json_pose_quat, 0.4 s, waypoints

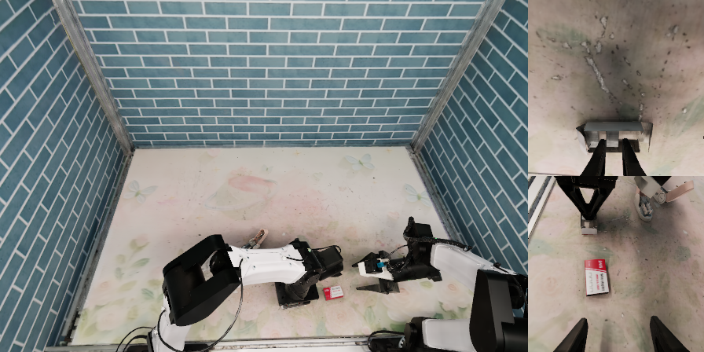R 178 -198 63, 10 78 -61, 98 3 19, 56. L 133 -17 26, 1 0 -100, 13 -99 0, 16. Camera -142 87 880, 64 -3 -77, -3 -100 2
{"right": {"position": [0.178, -0.198, 0.063], "rotation": [0.249, -0.596, -0.672, -0.363], "gripper": 0.056}, "left": {"position": [0.133, -0.017, 0.026], "rotation": [0.001, 0.998, 0.067, 0.003], "gripper": 0.016}}

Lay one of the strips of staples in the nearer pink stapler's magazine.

{"right": {"rotation": [0.249, -0.595, -0.672, -0.363]}, "left": {"position": [0.132, -0.015, 0.016], "rotation": [0.000, 0.998, 0.056, 0.004]}}
